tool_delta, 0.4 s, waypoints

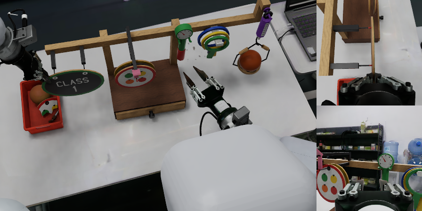R 98 1034 618, -55 3 83, 83 0 55, 36. L -330 1039 589, 28 96 5, 18 0 -98, 5. Camera 1314, 0 90 44, 100 0 0

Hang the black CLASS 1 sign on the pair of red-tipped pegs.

R500500500500500500501 L498490499500500500495
